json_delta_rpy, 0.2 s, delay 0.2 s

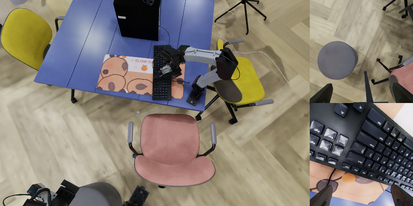R 223 -413 71, 20 -6 -98, 84 -50 20, 89. L 279 443 296, 46 0 -89, -2 -100 -1, 92. Camera 9 154 1074, 18 -30 -94, -86 -51 0

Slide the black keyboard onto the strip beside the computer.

{"right": {"position": {"x": -4.8, "y": 3.0, "z": 0.0}, "rotation": {"roll": 0.4, "pitch": -0.5, "yaw": 3.5}, "grip": 0.96}}
